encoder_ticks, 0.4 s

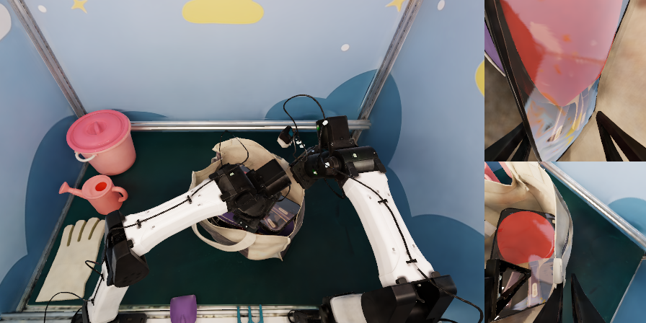R joints 9 79 86 -60 -16 -30, 335 -205 292, 53 36 -77, 67 -73 12, 12. L joints -62 122 126 -71 -9 -110, 253 -118 208, 32 -27 -91, 69 -60 42, 84. Camera -120 -51 879, 63 -2 -77, -2 -100 1
2147,2945,3031,1361,1861,1704,12,1346,3431,3476,1243,1947,801,84

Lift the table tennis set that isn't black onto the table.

2152,2952,3027,1387,1852,1740,7,1359,3426,3514,1288,1956,819,66
